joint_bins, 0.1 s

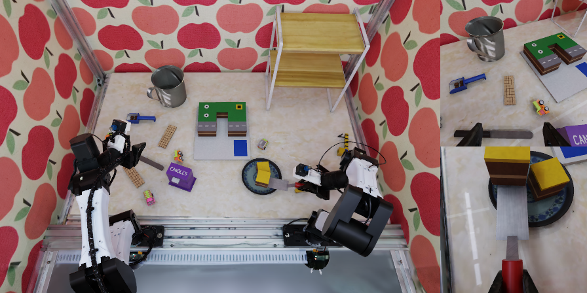R joints -29 70 35 -67 -38 -110, 156 -274 82, 14 61 -78, 97 -23 0, 18. L joints 20 42 36 -31 39 25, 260 286 215, 79 -38 -48, -43 -90 0, 61. Camera -177 -2 968, 48 1 -87, 0 -100 -1

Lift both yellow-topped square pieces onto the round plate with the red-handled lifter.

131 126 126 132 131 135 0 128 128 128 128 128 128 164
